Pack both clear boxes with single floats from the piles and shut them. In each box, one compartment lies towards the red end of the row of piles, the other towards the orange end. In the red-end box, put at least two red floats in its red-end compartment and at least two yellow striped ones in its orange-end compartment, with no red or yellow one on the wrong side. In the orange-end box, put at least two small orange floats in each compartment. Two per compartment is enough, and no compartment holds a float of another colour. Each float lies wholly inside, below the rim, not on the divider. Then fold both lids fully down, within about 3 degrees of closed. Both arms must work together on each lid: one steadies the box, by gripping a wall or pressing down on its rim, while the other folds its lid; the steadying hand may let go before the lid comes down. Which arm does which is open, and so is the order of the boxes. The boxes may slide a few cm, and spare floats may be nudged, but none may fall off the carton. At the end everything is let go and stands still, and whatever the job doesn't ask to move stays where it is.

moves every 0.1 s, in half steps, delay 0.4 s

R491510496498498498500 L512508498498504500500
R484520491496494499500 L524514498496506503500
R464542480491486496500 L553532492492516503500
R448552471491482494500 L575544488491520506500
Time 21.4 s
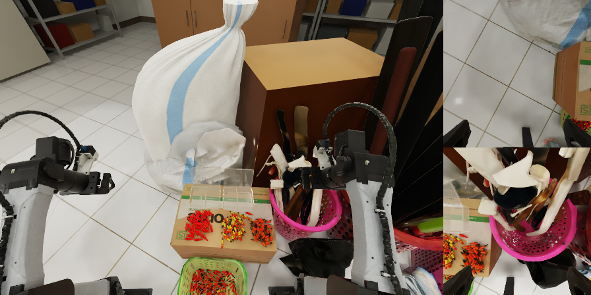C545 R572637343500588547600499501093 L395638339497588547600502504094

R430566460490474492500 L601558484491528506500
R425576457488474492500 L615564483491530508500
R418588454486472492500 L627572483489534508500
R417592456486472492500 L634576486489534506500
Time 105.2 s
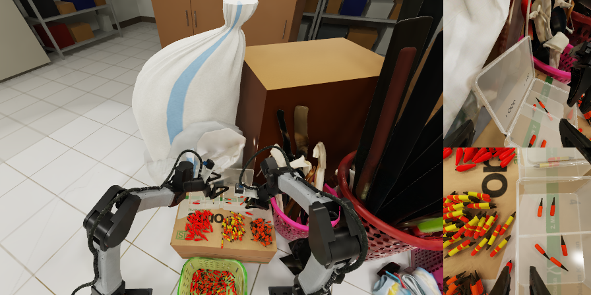C545 R520689348445584501503501600021 L499680371591530530538475411085

R498514488496500499494 L521496504
R499508492498500498494 L515494503
R500502498500500500495 L513492502
R500500500500500500495 L513488494
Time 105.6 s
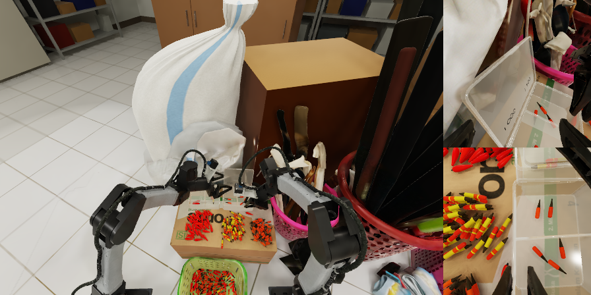C545 R520690348445584502503500600017 L503682373591530529537474411085

R502500500500500500495 L512484488
R502500500500500500495 L510476486501500506495
L506470487500498512495
L502462489497498517494
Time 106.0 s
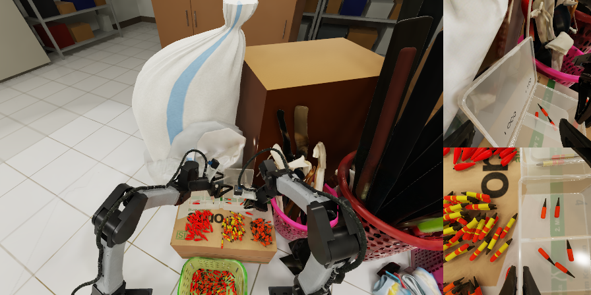C545 R519692347445584501503502600007 L504682373591530529537474411085

L501446492501498518494
R502500500500500500507 L503436481503498518494
L505440469503498518494
L505450459501500516494
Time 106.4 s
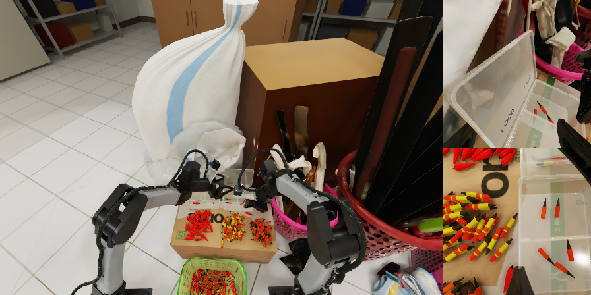C545 R519692347445584501503502600001 L504684372590534528538472412080

L505454459503500516494
L505454462504502509494
L506452464505502507494
L505454473507502503494
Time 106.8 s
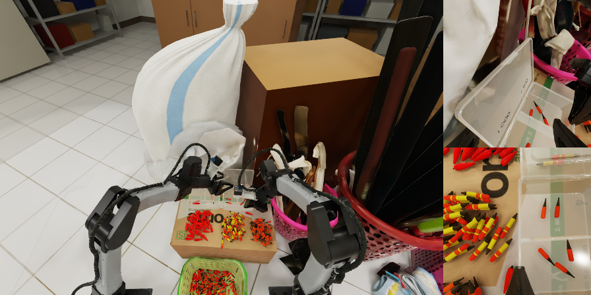C545 R519692347445584501503501600001 L504678371586541529542474413072

L506454477508504501494
L507456481508504501494
L507460482508504499494
L507460482508504499494
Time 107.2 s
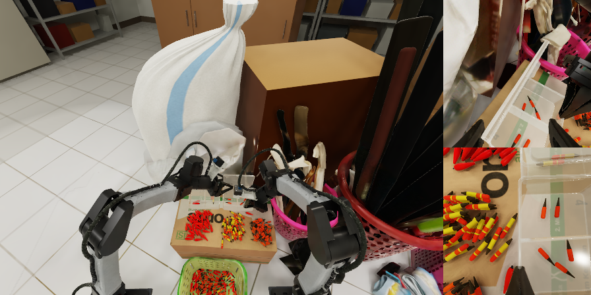C545 R519692347445584501503501600001 L504676367584547529544474414063

L509460482508504499494
L509460482508504499494
L509460482508504499495
L508462486508504499500
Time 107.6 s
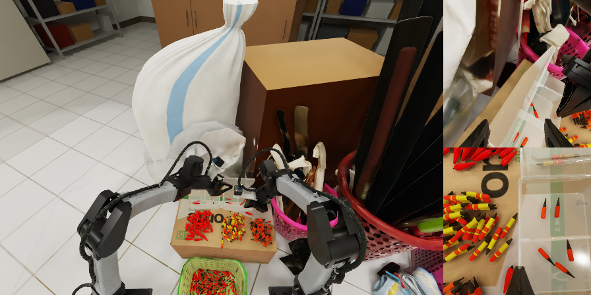C545 R519692347445584501503501600001 L504676367583547529544474414055

L505474493506502499500
L500492500
L496506503
L497510505
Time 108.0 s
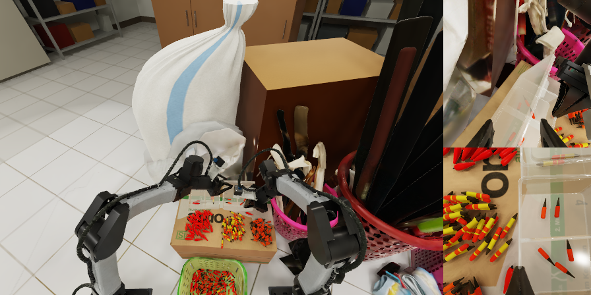C545 R519692347445584501503501600001 L504673365584547529543476413048

L497508505
L497506505
L497506505
L499506504
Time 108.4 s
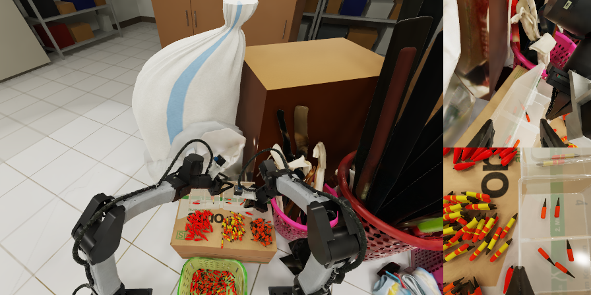C545 R519692347445584501503501600001 L505670364584545529542477412047

L498506502
L500506502
L500506502
L500506500
L500504502
L500504500
L500504500
L500504500
L500504500
L500504500
L501492504
L500478510
R500500500500500500521 L501468506
R500500500500500500521 L500466500
R500492502502500500513 L499482494503498506500
R501482506 L498490490508496509500
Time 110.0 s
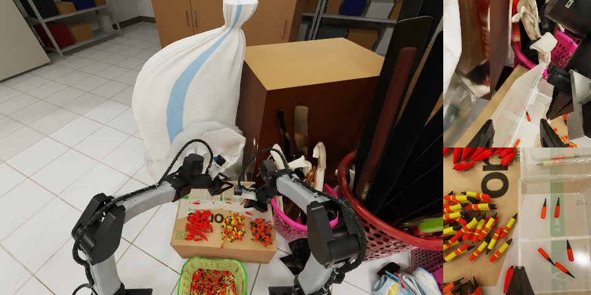C545 R519692347445584501503501600001 L505669364584546529542477412047

R513458502 L507488495517492515500
R524432498 L517486495526492518500
R545414492 L526488495528490519500
R563408487508500501500 L527486501528490519500
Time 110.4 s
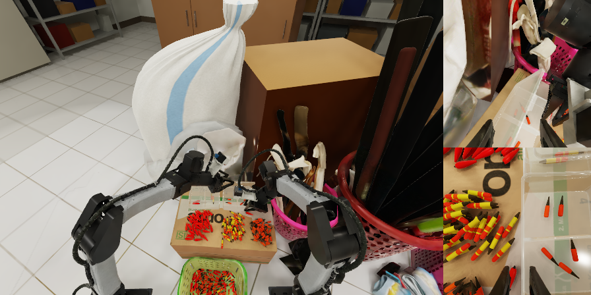C545 R519692346445584500503502600021 L505667365583546530543478413047

R571424475 L515488505521490515500
R570440469 L505496507514492510500
R546452475500492502539 L495510495507494505500
R528456485502492502539 L495518483
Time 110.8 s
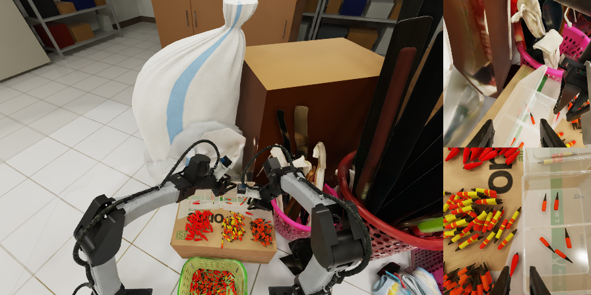C545 R524686346446584501505503600021 L508669364578551536547490412047

R511458492505492503520 L497530460
R505462495505494503500 L498528443
R502468498505496503500 L501524437
R502472502507498503500 L501520439507500493500
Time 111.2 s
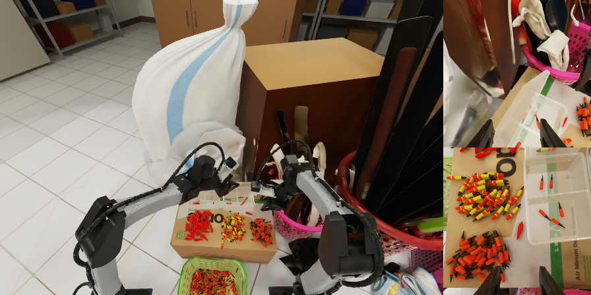C545 R535679343447584501507503600049 L510669364574552542550498414047

R500474502507498503500 L502526453506498491500
R501476504507498503500 L501536463506496491500
R499476504507498503500 L502532479504496491500
R499476504507500503500 L503528491504496491500
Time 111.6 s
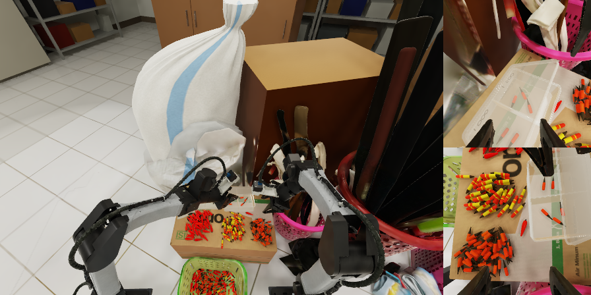C545 R536677341446584499504504600059 L509679355572556541549500413047

R499478504507500503500 L504520499503496491500
R500484502 L502522500499496494500
R500492502 L501522496
L499524492
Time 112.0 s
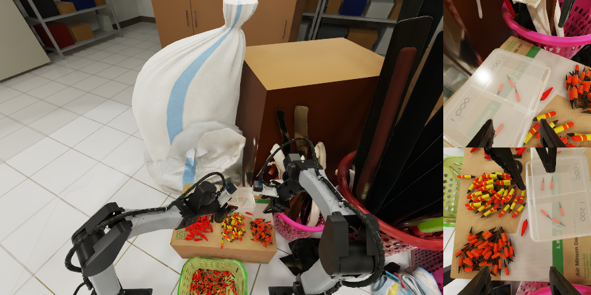C545 R536677341446584499504503600059 L509686349573554542549501413047

L496512491494498501500
L496500491494498501500
L494488491494498503500
L494476491494498503500
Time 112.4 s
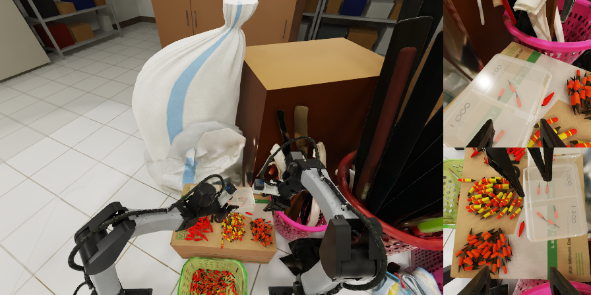C545 R536674342445583502504500600059 L510686350575550543549502413047

L485460484494498501500
L476444480
L462428472498498498533
L450424468500498498533
L449442467498498498518
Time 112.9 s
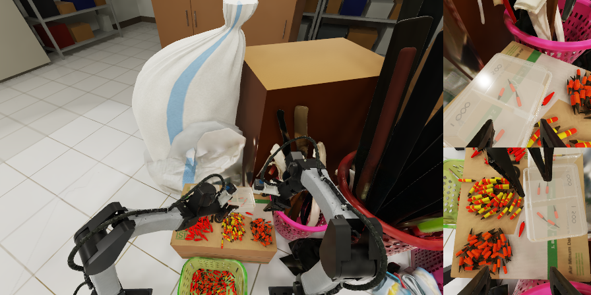C545 R536674342445583501503501600059 L509686350574551543550501413047

L452466468
L464494480492500503500
L473508487491500506500
L482510489492500503500
